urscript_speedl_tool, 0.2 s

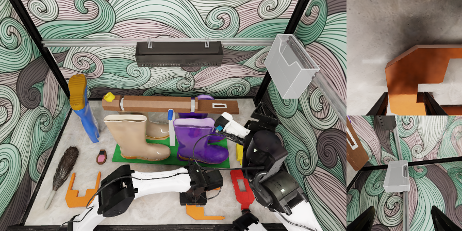R 245 461 384, 30 3 95, 13 -99 -1, 80. L 66 860 254, 2 100 1, 100 -2 0, 50. Camera 888, -1 77 64, 100 1 0

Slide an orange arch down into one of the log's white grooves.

speedl(in_tool([0.000, 0.000, 0.000, 0.00, 0.00, 0.00]), a=5) # right
rq_move(33) # right
speedl(in_tool([-0.003, 0.000, 0.001, -0.01, 0.00, 0.00]), a=5) # left
rq_move(122) # left
